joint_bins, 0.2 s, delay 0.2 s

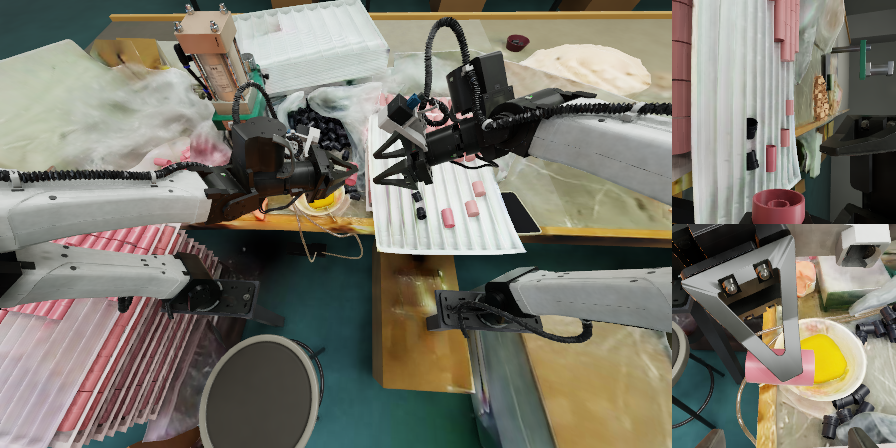R joints 26 75 55 -32 -49 -44, 226 -57 197, 2 86 -52, 100 -4 -2, 60. L joints -46 71 31 19 18 -75, 226 0 177, 39 -86 -33, 0 -35 94, 20. Camera -86 1 555, 46 5 -89, 5 -100 -3

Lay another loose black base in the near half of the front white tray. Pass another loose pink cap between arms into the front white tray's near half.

139 130 126 142 134 139 164 128 128 128 128 128 128 24
